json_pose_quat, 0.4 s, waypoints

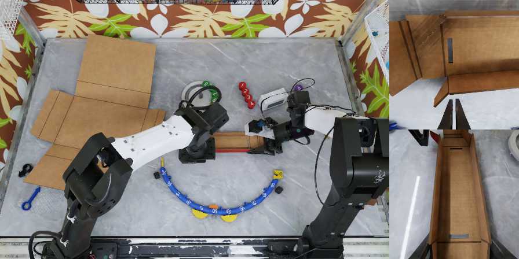R 330 -186 13, 0 74 -67, 100 0 0, 60. L 270 -22 26, -3 -11 -99, -1 -99 11, 0. Camera -4 -2 854, 41 -1 -91, -1 -100 0
{"right": {"position": [0.330, -0.186, 0.013], "rotation": [0.288, -0.644, -0.647, -0.288], "gripper": 0.060}, "left": {"position": [0.270, -0.022, 0.026], "rotation": [0.056, 0.998, -0.005, -0.014], "gripper": 0.000}}

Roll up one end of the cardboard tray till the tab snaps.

{"right": {"position": [0.329, -0.189, 0.008], "rotation": [0.275, -0.645, -0.656, -0.279], "gripper": 0.056}, "left": {"position": [0.294, -0.004, 0.023], "rotation": [0.043, 0.999, 0.004, -0.005]}}
